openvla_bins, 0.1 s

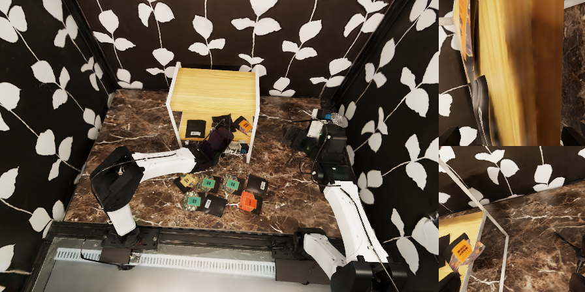R 267 -54 777, -18 -54 82, 93 19 33, 94. L 9 -47 890, 20 -46 87, -13 86 49, 86. Camera 890, 1 -52 -85

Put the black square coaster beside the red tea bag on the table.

128 128 128 128 128 128 255 128 131 133 127 128 129 218
